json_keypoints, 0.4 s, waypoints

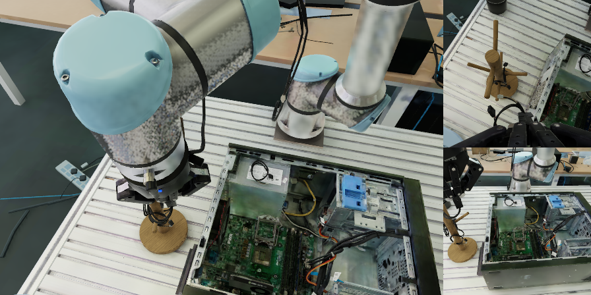R 533 -213 323, -22 -8 -97, -45 89 3, 2. Camera 752 -74 742, -62 -16 -77, -25 97 0
{"arm": {"points": [559.1, -202.8, 440.1, 537.8, -222.7, 323.2, 527.7, -202.6, 323.8]}}

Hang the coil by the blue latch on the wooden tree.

{"arm": {"points": [565.9, -238.8, 432.0, 542.7, -258.4, 315.4, 532.5, -241.0, 316.3]}}
